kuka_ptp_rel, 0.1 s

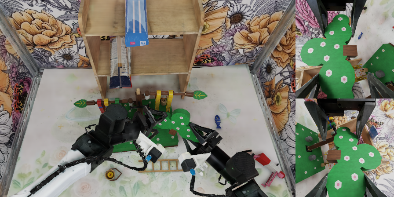R joints 24 48 22 26 -18 -69, 275 -132 259, 76 65 0, 22 -26 94, 60. L joints -39 84 65 -5 25 95, 304 -35 267, 38 -85 -36, -22 29 -93, 84. Camera -8 14 926, 53 -2 -85, -2 -100 1

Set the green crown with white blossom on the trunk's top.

R: GRIP(48.0)
L: PTP_REL {A1 -0.05, A2 0.58, A3 0.34, A4 -0.05, A5 0.34, A6 0.15}
L: GRIP(84.4)
